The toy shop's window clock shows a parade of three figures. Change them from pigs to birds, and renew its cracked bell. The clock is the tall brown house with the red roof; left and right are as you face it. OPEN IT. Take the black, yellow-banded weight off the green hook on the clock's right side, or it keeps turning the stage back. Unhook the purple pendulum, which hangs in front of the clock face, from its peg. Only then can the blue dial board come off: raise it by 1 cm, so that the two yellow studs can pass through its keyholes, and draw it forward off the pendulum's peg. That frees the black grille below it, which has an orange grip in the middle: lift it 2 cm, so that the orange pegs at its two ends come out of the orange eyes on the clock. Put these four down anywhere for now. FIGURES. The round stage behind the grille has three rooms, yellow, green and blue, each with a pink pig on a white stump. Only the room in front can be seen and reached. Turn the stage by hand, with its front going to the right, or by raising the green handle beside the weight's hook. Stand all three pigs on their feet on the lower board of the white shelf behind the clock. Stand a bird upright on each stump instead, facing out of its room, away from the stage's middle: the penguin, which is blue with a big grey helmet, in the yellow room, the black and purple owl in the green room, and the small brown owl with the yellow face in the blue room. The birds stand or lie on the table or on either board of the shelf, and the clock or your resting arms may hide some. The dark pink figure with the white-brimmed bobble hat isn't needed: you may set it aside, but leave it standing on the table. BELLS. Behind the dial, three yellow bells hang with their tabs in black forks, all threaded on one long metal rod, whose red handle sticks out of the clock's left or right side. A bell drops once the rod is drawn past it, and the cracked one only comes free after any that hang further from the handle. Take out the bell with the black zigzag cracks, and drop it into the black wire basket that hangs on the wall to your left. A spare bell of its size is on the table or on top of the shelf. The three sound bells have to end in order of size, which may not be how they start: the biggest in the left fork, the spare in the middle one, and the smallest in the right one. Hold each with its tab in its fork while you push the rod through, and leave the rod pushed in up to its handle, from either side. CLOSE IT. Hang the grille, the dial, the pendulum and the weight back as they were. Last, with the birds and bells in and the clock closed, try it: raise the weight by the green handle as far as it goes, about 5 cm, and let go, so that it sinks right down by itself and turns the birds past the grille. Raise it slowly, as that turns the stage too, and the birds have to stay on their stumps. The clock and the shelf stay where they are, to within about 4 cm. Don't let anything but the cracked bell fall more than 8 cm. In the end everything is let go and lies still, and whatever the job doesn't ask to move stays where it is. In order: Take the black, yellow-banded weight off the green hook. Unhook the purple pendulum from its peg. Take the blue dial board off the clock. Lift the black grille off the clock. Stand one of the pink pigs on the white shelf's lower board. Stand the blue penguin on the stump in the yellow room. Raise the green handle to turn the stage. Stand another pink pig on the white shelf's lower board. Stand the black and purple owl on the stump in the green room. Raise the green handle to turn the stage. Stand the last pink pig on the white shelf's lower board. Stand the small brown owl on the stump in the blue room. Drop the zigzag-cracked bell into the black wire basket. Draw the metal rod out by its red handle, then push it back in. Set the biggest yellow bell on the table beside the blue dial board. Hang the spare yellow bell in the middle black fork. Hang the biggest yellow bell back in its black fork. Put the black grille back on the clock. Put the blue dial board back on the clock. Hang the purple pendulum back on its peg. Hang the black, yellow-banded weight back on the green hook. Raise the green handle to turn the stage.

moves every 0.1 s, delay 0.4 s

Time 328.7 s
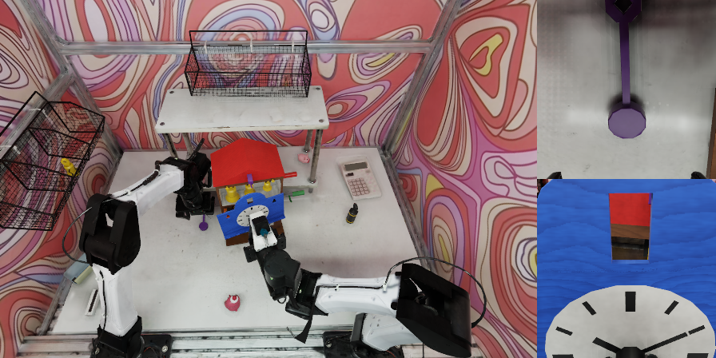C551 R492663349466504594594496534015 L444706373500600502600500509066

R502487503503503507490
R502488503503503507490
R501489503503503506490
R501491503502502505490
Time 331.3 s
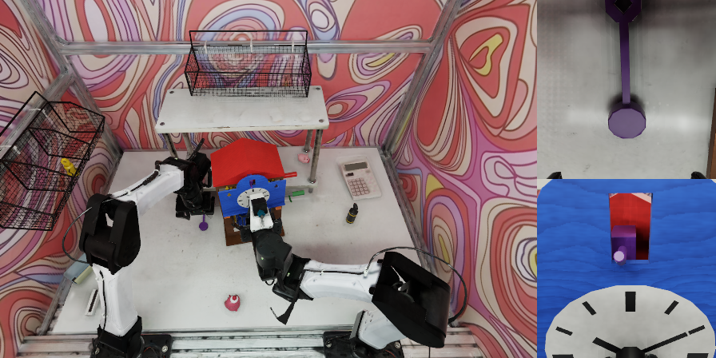C551 R492658359477499597597501523015 L444706373500600502600500509066

R497506500
R498505500
R498503500
hold
hold
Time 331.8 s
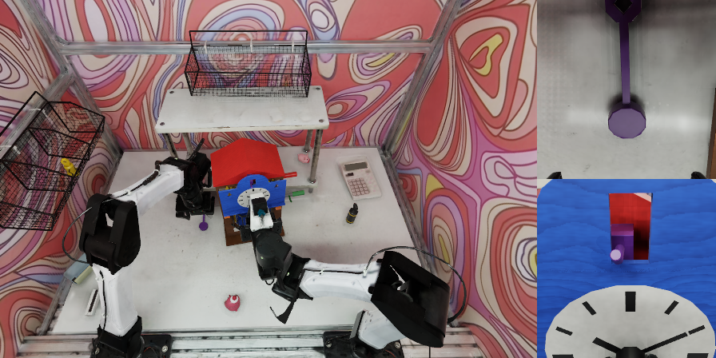C551 R492659359478500597597501522015 L444706373500600502600500509066

hold
hold
hold
hold
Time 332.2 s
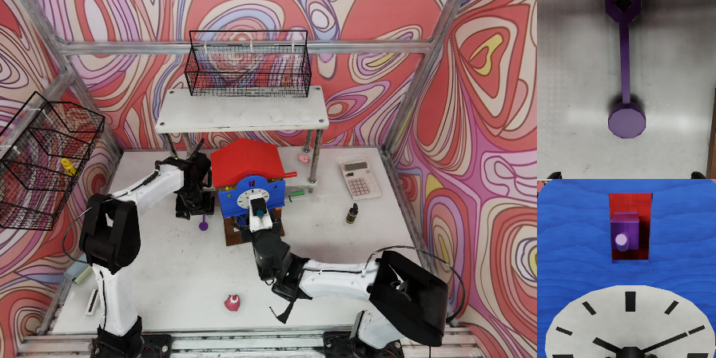C551 R492660359477501597597500523015 L444706373500600502600500509066

R500499501
hold
R500499502500501500490
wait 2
R501501502
R502501502
R501500502
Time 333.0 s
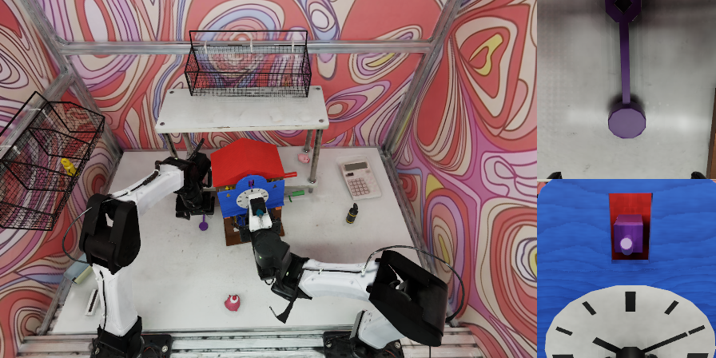C551 R491660359477501597597501523015 L444706373500600502600500509066

hold
R500500501
hold
R499500503500501500490
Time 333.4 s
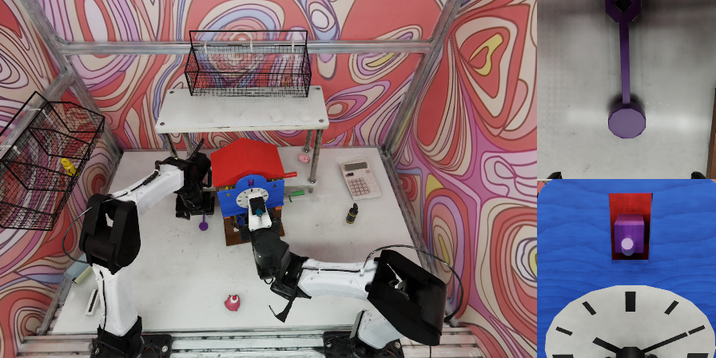C551 R491660360477501597597500523015 L444706373500600502600500509066

R499499504
R498498505500502501490
R499499505
R499499505
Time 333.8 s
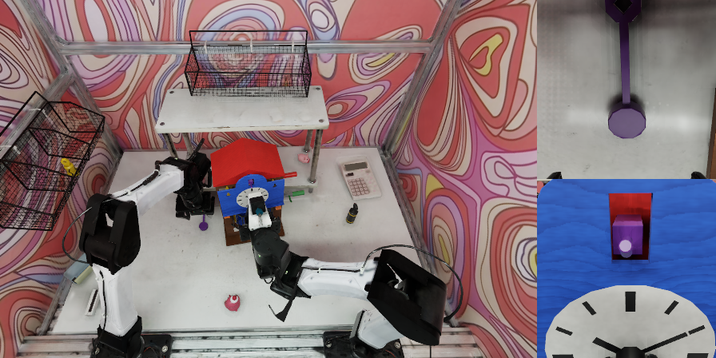C551 R491660360478501597597500522015 L444706373500600502600500509066

R500500505500502500490
R500499504
R500499502
hold
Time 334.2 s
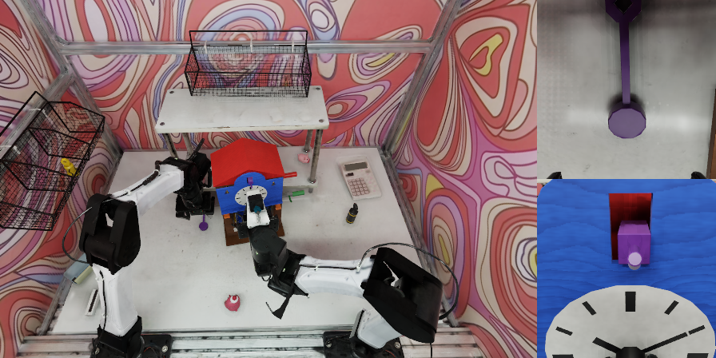C551 R490660362478501598598501522015 L444706373500600502600500509066

hold
hold
R501500501
hold
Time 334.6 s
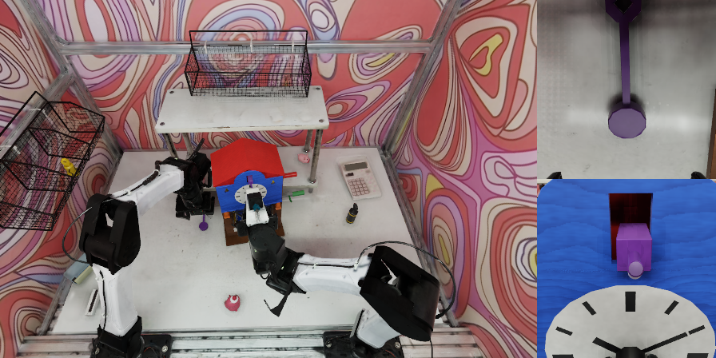C551 R490659363479501598598501521015 L444706373500600502600500509066

R501500501
R501501501
R500501502
R500501502
hold
R500499501
hold
R500499502
R499499502
R499499502
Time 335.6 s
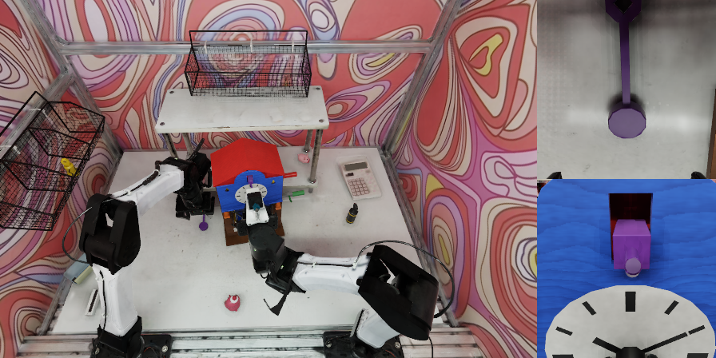C551 R490660364480501598598500520015 L444706373500600502600500509066

R499499502500500500490
R499499502
R499500503500501500490
R499501503
R500501503
hold
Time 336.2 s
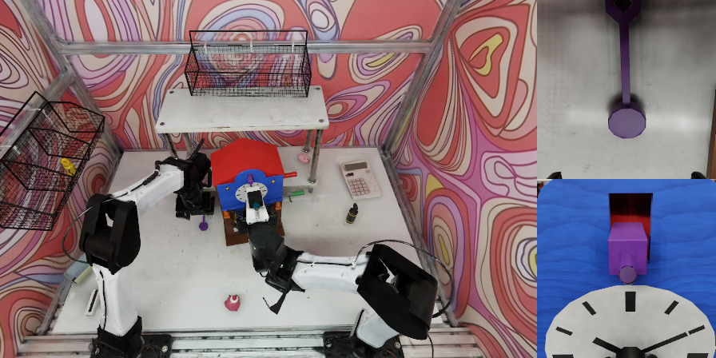C551 R490660364481501598598501519015 L444706373500600502600500509066

hold
hold
hold
R499500501
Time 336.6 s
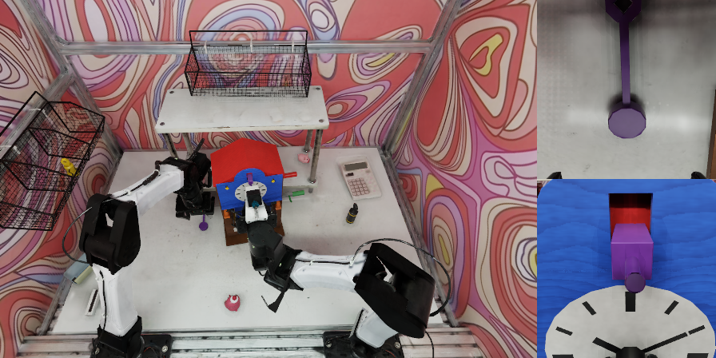C551 R490660365481501598598500519015 L444706373500600502600500509066

R499500503
R499500503
hold
R500502501
R501504500499500499490
R501507500
R501509499499500498490
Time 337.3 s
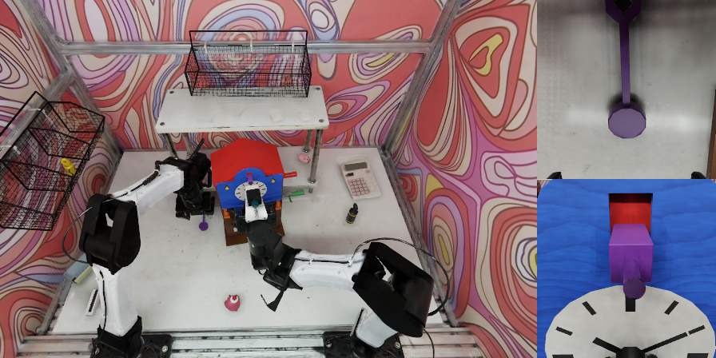C551 R490660366482501598598500518015 L444706373500600502600500509066

R501509500
R501509500
R500500500500500500490
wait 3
R500501499
R501502498499500499490
R501504498
R501506498
R501508498498500498490
R502509498498500497490
R502509498498500497490
R502509498498500497490
R502509498498500497490
R502509498498500497490
R502509498498500497490
R502509498498500497490
R501507498
R500504499
hold
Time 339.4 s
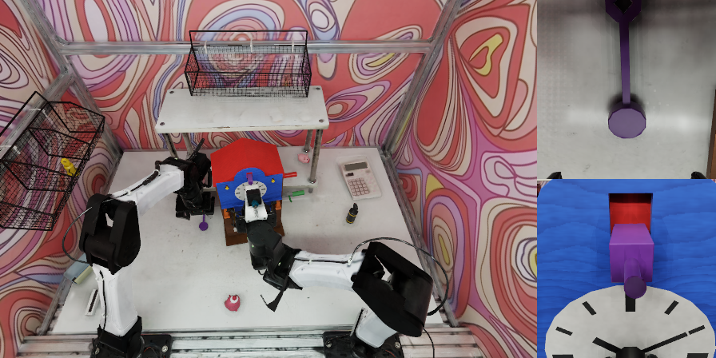C551 R490660366482501598598501518015 L444706373500600502600500509066

hold
hold
R500501499500500500522 L501510500500499500500
R500501500500500500522 L502521500
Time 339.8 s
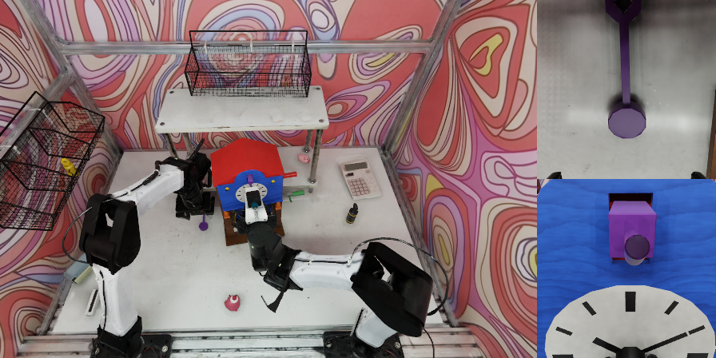C551 R490662365482503598598499518015 L444706373500600502600500509066

R501501500500500500519 L502528501500498500500
R500498500 L503530504501497500500
R502496488 L503528506501497499500
R504496475 L503525506
R512500467500499501500 L503523506
R519500465500498502500 L503522506
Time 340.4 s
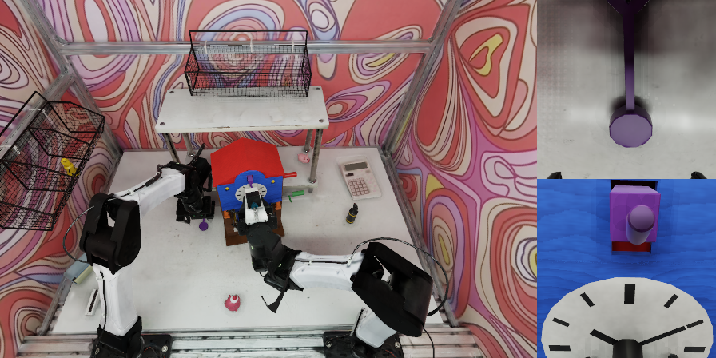C551 R490663365482504598598497518036 L443711372499600501600501509066

R538514477497497500500 L503517505
R551528486495496498500 L503511504
R558538495493498498500 L502506503
R558541502492501499500 L502504503
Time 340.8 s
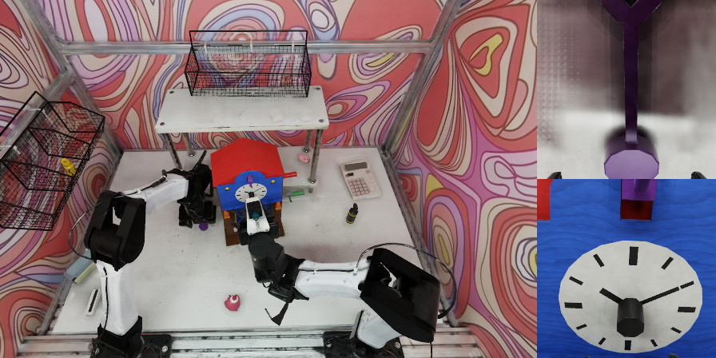C551 R492665358480505598598496520036 L444719372499600501599501510066

R555540508492508502532 L501504501
R554539512492514503532 L501504500
R555537517493520505517 L501503500
R557536520494524506500
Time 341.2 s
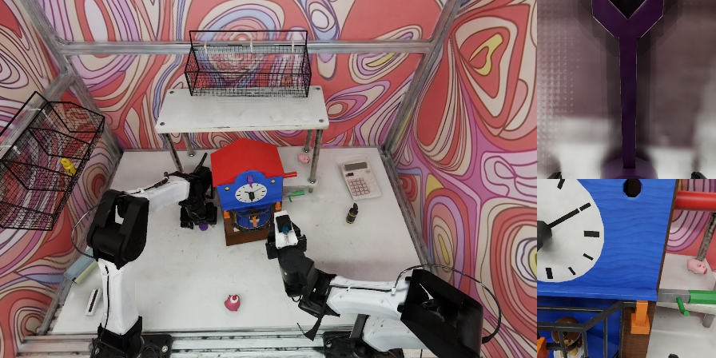C551 R512675353482511598598494518036 L444721373500600502599500510066

R560535521495527508500
R562531522497530509500
R563528522499531509500
R562526523500531508500
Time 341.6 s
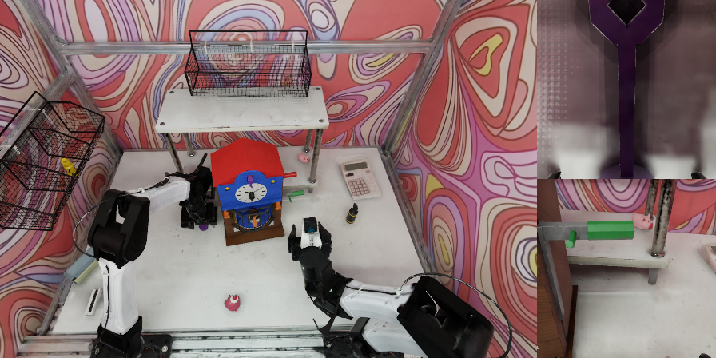C551 R532690357501522597600493500067 L444722373500600502599500511066

R550516523503526508500
R539509522505521507500
R521500516507513505500
R509495510506507504500
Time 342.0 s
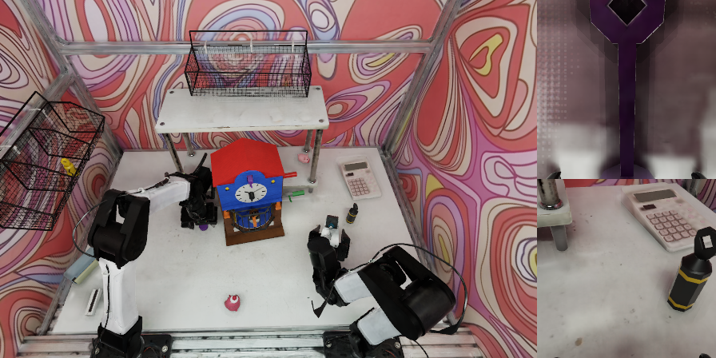C551 R554705362532534589595492469067 L444722373500600502599500511066

R502492507506503503500
R500491507505502502500
R499491507505502501500
R499492506505501501500
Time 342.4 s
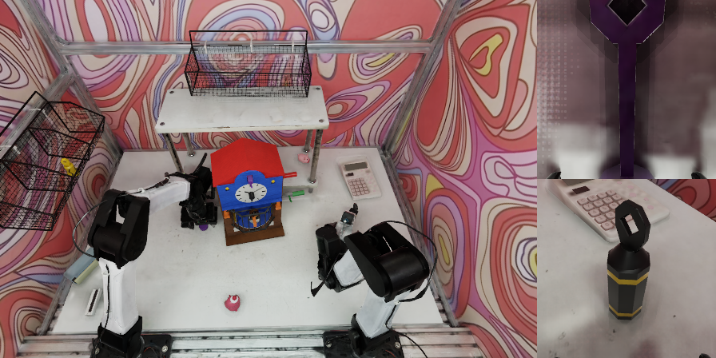C551 R567711366548537579586496450067 L444722373500600502599500511066

R500493505504501501500
R501496503
hold
hold
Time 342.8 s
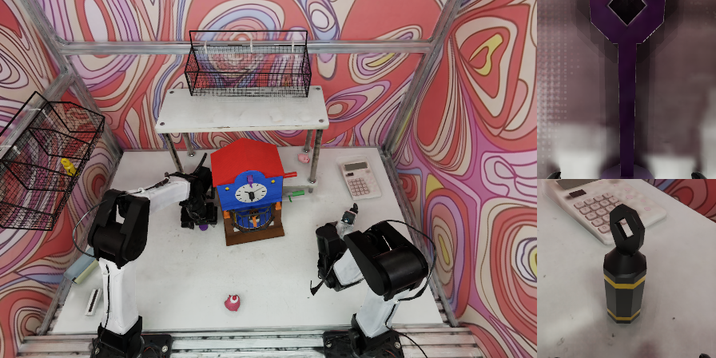C551 R567711367549536580586498448067 L444722373500600502599500511066

hold
hold
L500499499
L499499499
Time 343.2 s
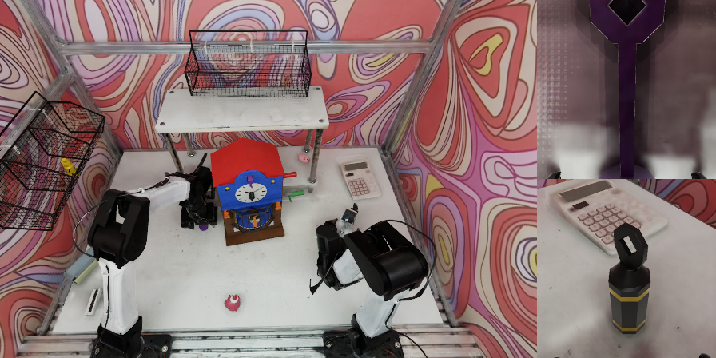C551 R567709368549534580585500448067 L444722373500600502599500512066

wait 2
L500491499
L500483499
L500475499
L500467501
L500462502
L500460500
L499465500
L499470500503500500500
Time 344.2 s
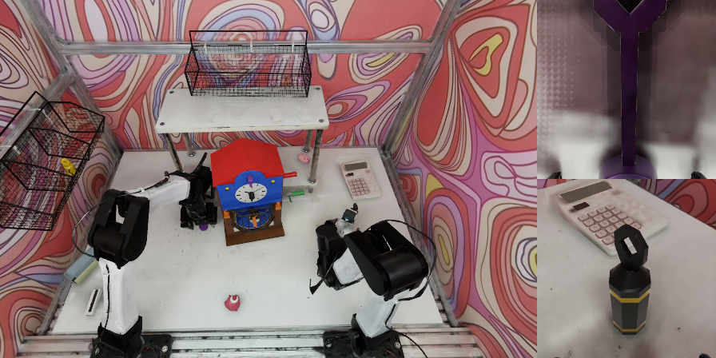C551 R567709368549534580585500448067 L444720373500600500599500512066

L500474501504500500500
L500476502505500499500
L501476503506501499500
L501476504506501499500
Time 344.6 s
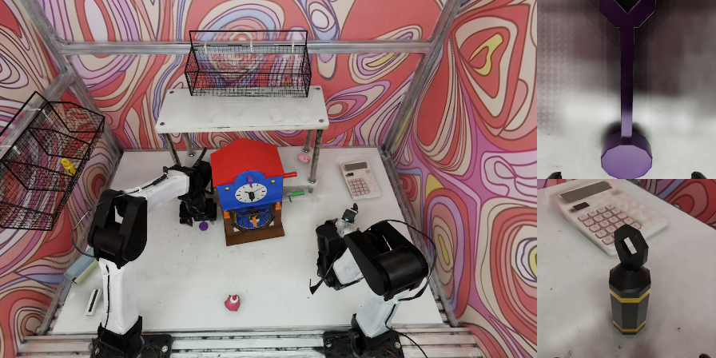C551 R567709368549534580585500448067 L444716373499600498599501512066

L501479504505501499500
L500487503503501500500
L500496501
hold
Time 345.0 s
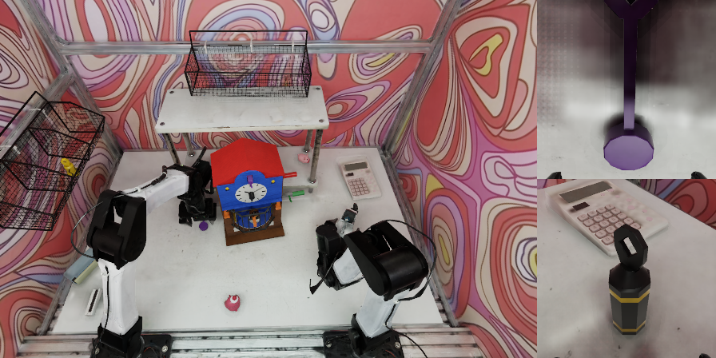C551 R567709368549534580585500448067 L444714372499600499599501512066

L499502499
L499502500
L498502500
L498502500
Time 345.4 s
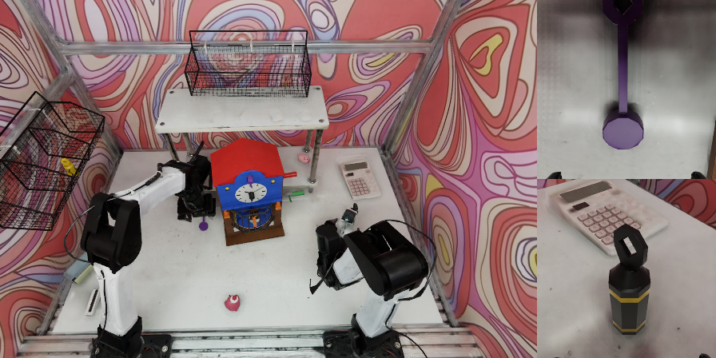C551 R567709368549534580585500448067 L445709373500600502599499512066

L499502500
L499502500
hold
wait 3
L500495500
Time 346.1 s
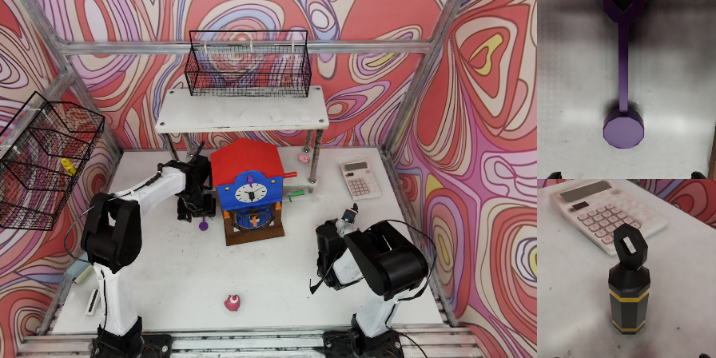C551 R567709368549534580585500448067 L445709373500600502599500512066

L500490500
L500490500
L500491501
L500493501
L500494501
L500494502
L501494502
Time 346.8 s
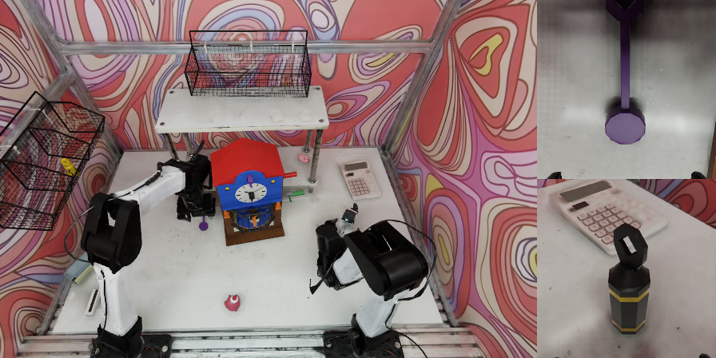C551 R567709368549534580585500448067 L444708373500600502599500512066

L501495502
L500497501
L500498500
hold
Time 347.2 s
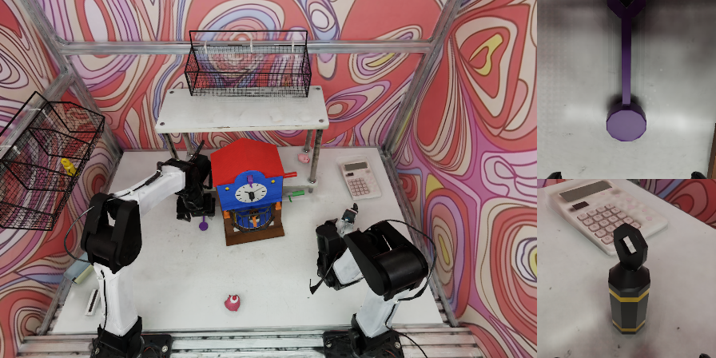C551 R567709368549534580585500448067 L444708372499600501599500512066

hold
hold
hold
hold
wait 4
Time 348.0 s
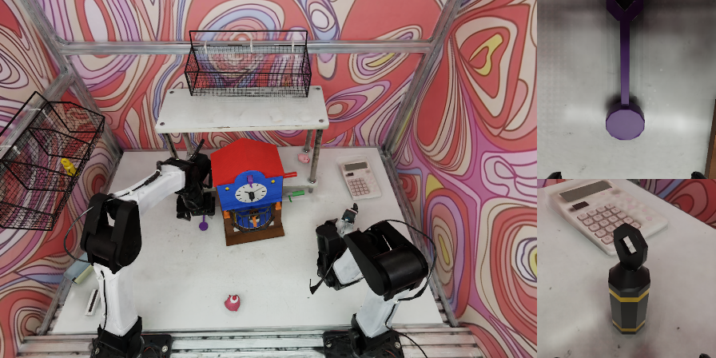C551 R567709368549534580585500448067 L444707373500600502599500511066

L500510501
L501521501
L501528501
L501534499
L501534500
L501535501
L501536501
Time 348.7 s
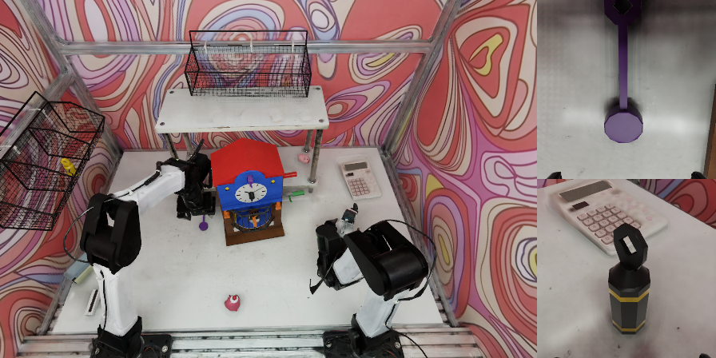C551 R567709368549534580585500448067 L445708373500600503599500511066

L501539500
L500534498497500501500
L500527497497500501500
L500521497497500500500
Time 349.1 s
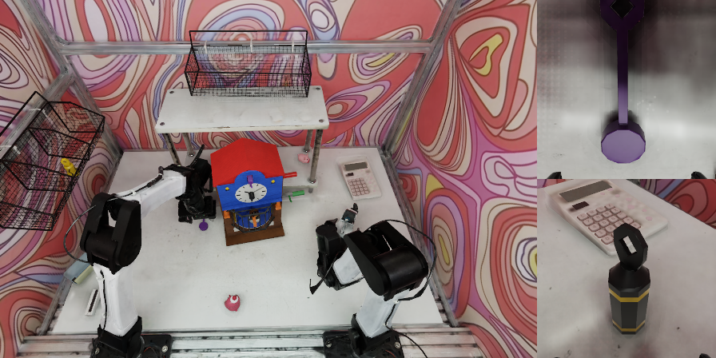C551 R567709368549534580585500448067 L445713373501600505599499511066

L500519496497500501500
L499519495496500501500
L499519494496500501500
L499517494496500501500
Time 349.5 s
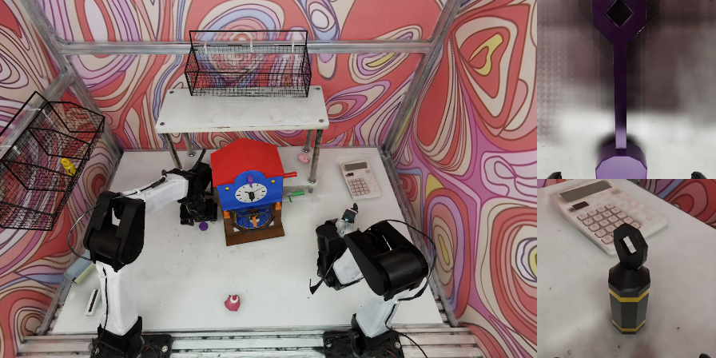C551 R567709368549534580585500448067 L445717374501600505599499512066

L499512496497500500500
L501505499
hold
hold
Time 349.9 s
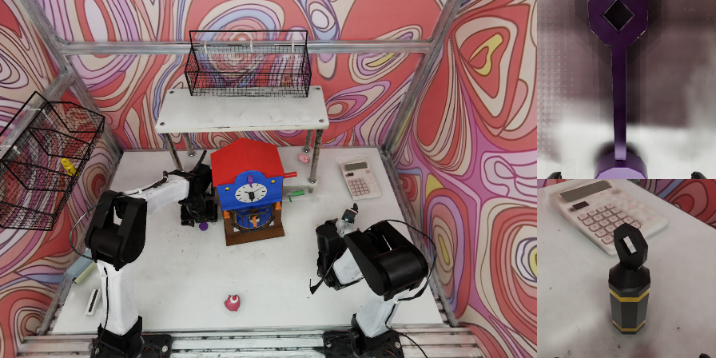C551 R567709368549534580585500448067 L445720374500600504599499512066

L497499498
L493498496500500500500
L494498496
L495498495
L496498495
L496498495
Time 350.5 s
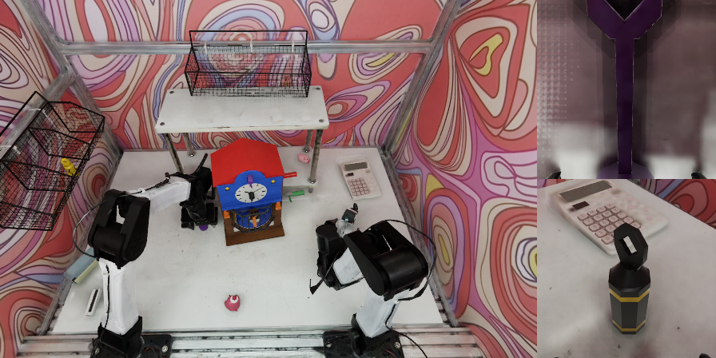C551 R567709368549534580585500448067 L444722373500600502599500511066

L496498496
L496498495
L498498497
L501498498
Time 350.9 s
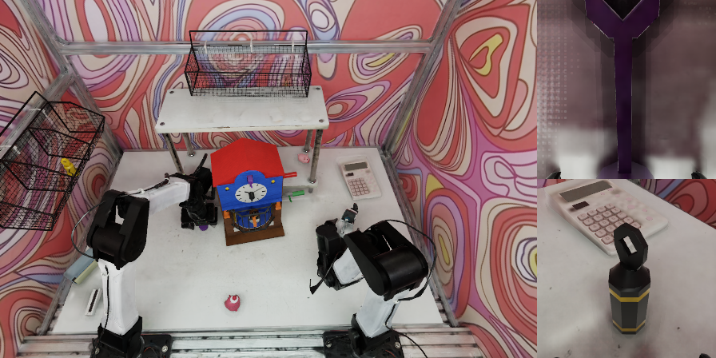C551 R567709368549534580585500448067 L444722373500600503599500511066

L501498498
L500498498
L500490499
L500482499
L501474500
L503466504
L504462506
L503460505
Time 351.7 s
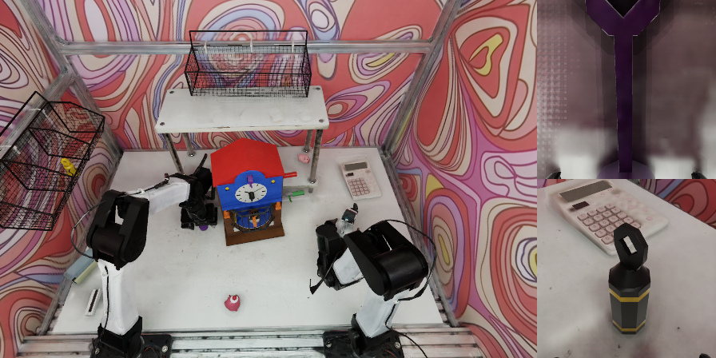C551 R567709368549534580585500448067 L444722372500600502599500511066

L502466504503499499500
L502472504503499498500
L502479503503499498500
L503482504503499498500
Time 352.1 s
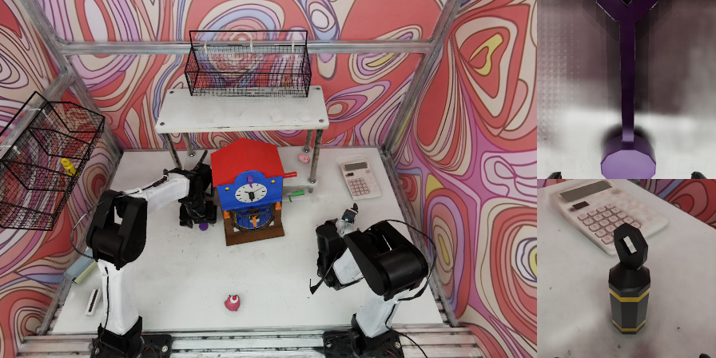C551 R567709368549534580585500448068 L444717372499600500599501510066

L504482506504499498500
L503482506504499498500
L503484506504499498500
L503488504503499499500
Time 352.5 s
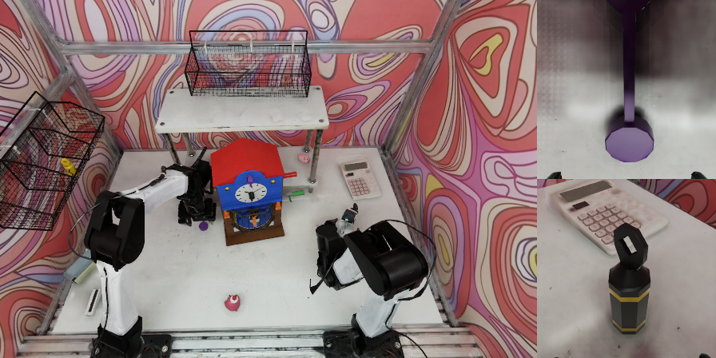C551 R567709368549534580585500448068 L444714371498600499599502510066

L502495502
hold
L500502499
L500502499
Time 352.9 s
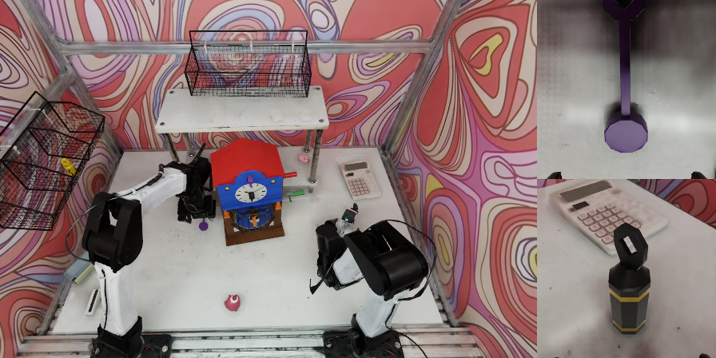C551 R567709368549534580585500448068 L444710373500600502599500510066

L501502500
L501502500
L501502500
L500502500
